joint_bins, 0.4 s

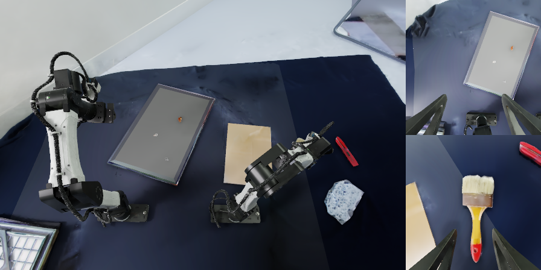R joints -56 94 51 -15 -14 -21, 246 -526 63, 48 -29 -83, -52 -86 0, 58. L joints 14 78 98 -83 6 11, 279 278 309, 46 1 -89, 1 -100 0, 94. Camera -187 -98 956, 52 0 -86, 1 -100 0

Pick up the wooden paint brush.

127 135 122 141 129 128 155 128 128 128 128 128 128 255
